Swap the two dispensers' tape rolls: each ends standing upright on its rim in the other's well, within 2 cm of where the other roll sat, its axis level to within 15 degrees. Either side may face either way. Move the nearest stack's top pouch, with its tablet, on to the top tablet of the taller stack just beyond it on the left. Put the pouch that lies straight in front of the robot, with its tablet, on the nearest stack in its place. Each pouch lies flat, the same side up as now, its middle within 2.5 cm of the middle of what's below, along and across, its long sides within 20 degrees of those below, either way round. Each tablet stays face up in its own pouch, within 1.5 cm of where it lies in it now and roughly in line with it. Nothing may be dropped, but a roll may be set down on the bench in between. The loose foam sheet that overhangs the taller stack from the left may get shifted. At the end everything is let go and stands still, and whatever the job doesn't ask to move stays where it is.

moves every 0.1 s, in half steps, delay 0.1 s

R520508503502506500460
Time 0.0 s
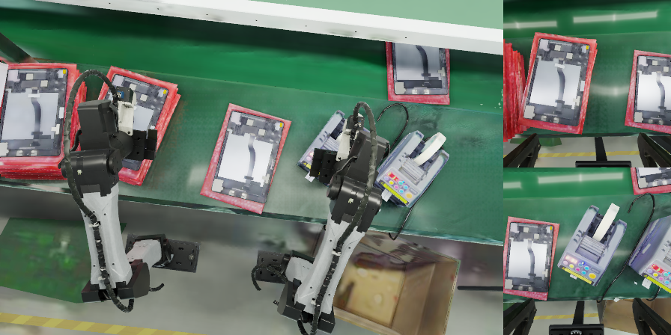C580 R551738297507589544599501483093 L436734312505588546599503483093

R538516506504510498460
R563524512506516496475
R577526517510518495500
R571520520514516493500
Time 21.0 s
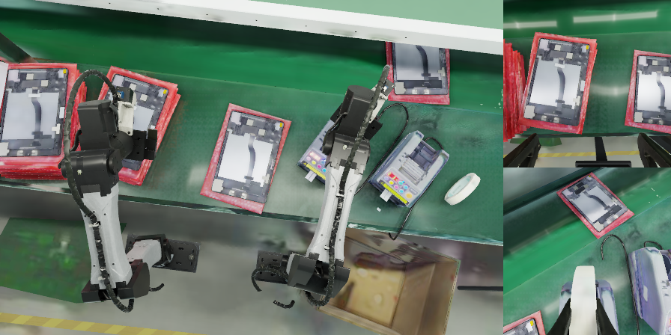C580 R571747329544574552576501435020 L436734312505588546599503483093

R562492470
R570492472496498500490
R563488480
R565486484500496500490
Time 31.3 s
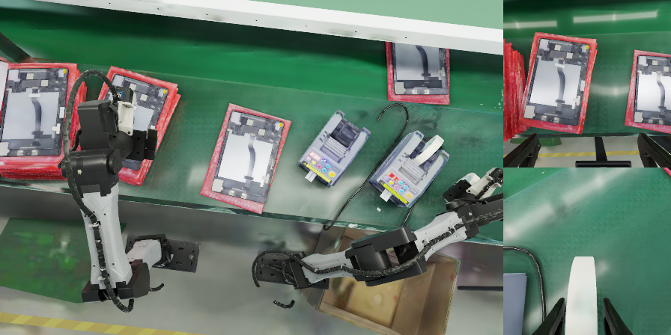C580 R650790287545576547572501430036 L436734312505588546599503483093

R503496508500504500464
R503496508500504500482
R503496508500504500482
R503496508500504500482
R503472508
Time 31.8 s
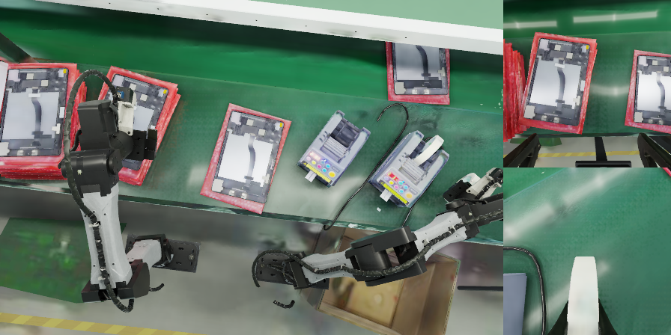C580 R650790287545576547571501430019 L436734312505588546599503483093

R503448508
R502404506
R504368502
R502340500
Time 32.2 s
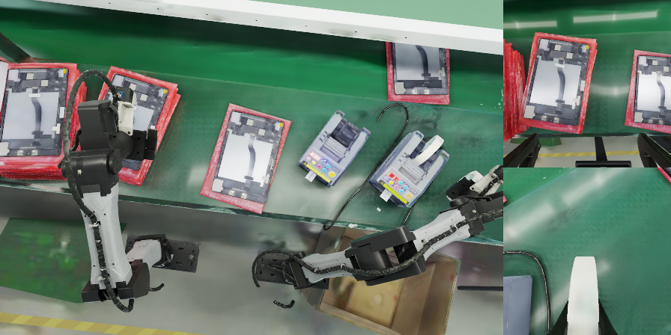C580 R651785288545576547571501429019 L436734312505588546599503483093

R492330497
R484328493
R477338491
R452362499497500508490
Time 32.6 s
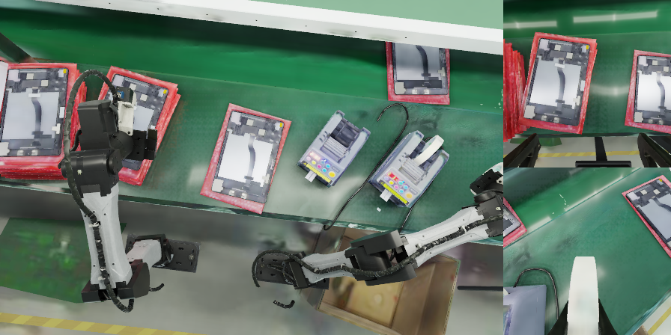C580 R654762290548573548571499429019 L436734312505588546599503483093

R433396510495500512490
R405460520493498518490
R398496529493498518490
R395508527493500514490
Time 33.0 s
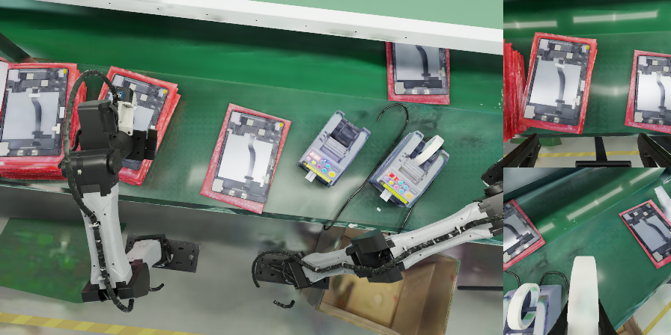C580 R649738293550571549572498430020 L436734312505588546599503483093

R425484513
R431458512502504494490
R431454514505504490490
R419462521503504492490
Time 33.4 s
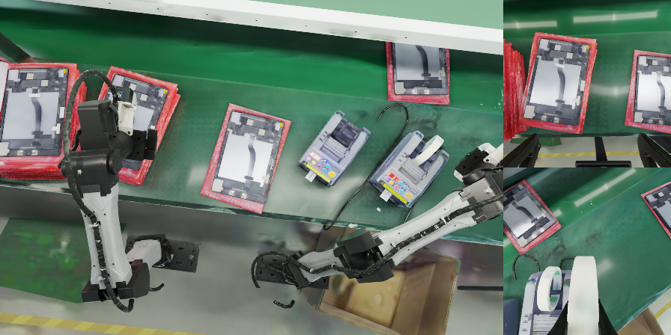C580 R634744298541578547573502432020 L436734312505588546599503483093

R439462522505502492490
R443460522507504490490
R441464520505506490490
R427468525505506492490
